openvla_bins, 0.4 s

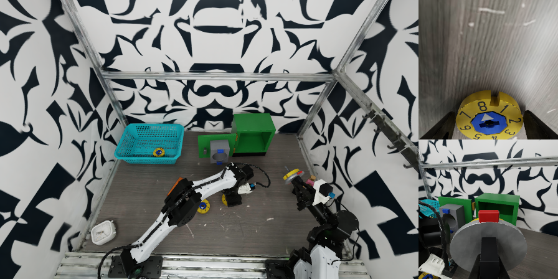R 340 166 676, -41 -72 56, 91 -30 27, 14. L 103 292 877, 0 64 77, 24 74 -62, 77. Camera 873, 1 -65 -76

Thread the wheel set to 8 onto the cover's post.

128 128 128 128 128 128 0 126 114 111 128 131 126 162
